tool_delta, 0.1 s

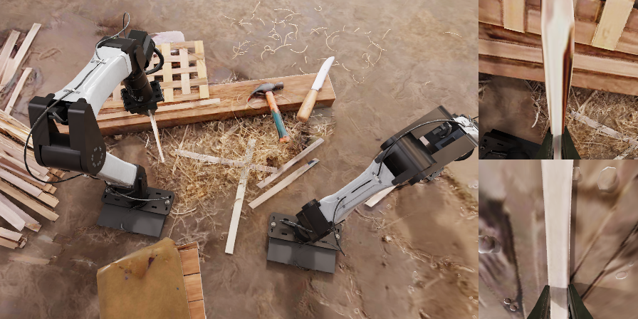R 521 857 343, -4 100 -2, 61 1 -79, 18. L -240 747 483, 0 100 3, 95 -1 32, 9. Camera 872, 2 91 41, 100 -2 0

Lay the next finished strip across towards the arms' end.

R503498462500504499482 L473531502501498506491
